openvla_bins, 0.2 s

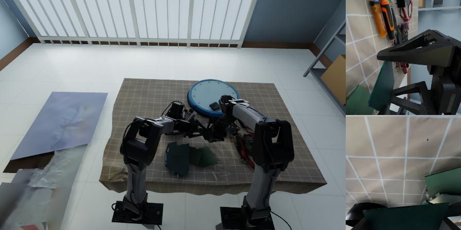R 198 106 871, -38 57 73, -1 78 -62, 74. L 154 86 839, 93 28 25, 37 -55 -75, 35. Camera 824, -1 -63 -78

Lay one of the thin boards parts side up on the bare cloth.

128 128 128 128 128 128 166 128 128 128 128 129 129 100
